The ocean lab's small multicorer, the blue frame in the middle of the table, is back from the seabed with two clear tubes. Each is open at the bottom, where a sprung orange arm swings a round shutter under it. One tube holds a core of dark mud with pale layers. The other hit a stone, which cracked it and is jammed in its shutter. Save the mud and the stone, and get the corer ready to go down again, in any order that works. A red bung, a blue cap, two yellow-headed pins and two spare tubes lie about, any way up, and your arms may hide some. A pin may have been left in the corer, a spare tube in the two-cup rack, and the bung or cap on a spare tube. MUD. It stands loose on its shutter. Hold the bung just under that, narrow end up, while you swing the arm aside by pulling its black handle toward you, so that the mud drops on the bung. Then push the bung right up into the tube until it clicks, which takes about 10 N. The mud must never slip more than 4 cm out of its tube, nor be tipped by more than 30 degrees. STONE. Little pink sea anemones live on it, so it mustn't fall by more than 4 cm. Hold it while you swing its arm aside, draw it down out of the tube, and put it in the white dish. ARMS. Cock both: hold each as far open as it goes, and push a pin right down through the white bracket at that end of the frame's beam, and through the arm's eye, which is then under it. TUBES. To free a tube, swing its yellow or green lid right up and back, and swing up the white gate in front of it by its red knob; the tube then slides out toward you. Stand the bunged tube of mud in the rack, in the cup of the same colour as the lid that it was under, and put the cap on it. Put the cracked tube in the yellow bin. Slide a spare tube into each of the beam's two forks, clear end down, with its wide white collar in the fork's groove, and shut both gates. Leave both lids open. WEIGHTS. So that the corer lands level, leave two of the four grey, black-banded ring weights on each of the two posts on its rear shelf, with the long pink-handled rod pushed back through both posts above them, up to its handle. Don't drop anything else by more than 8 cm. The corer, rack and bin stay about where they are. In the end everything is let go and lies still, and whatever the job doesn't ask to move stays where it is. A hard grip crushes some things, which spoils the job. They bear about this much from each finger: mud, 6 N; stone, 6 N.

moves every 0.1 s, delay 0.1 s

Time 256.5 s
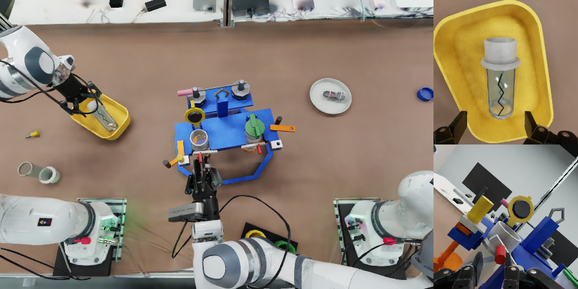C571 R488668296490503599576435510029e589592220 L377707360516597482574500567072e378568279

R491510499
R492508499
R492507499
R493506499
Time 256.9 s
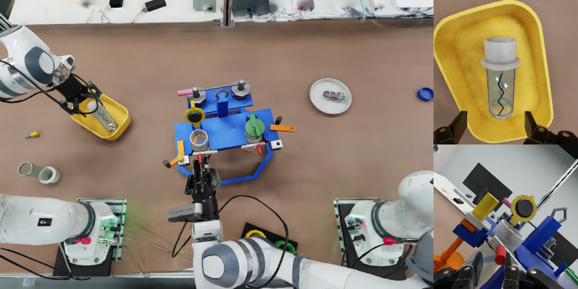C571 R488669296490503599575435510029e588594220 L377707360516597482574500567072e378568279

R493506499
R493506499
R493506499
R493506499
R493505499
R494504499
R495501499
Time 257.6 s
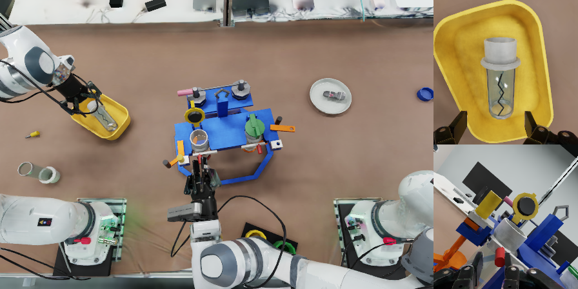C571 R487671296491503600576436509029e587594220 L377707360516597482574500567072e378568279

R495500499
R495500499
R495500498
R495500499
R495500499
R495500498
R495500498
R495500499
R495500499
R501496487
R506492476
R519494467497502497500
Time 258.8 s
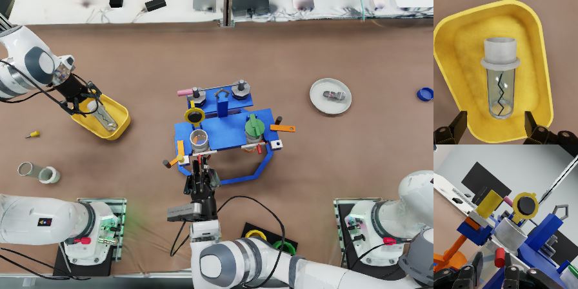C571 R487671295491503600577436508029e587595219 L377707360516597482574500567072e378568279

R531496460493505492500
R531496467493505491500
R540494477491508487500
R548495487488511485500
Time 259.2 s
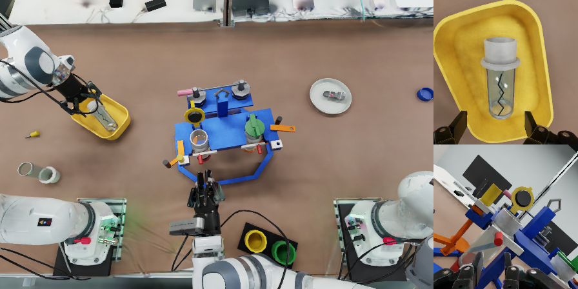C571 R492672285496508600574433509029e590593218 L377707360516597482574500567072e378568279

R556497492485512482500
R559497492483512481500
R561497492482511480500
R562498492481510480500
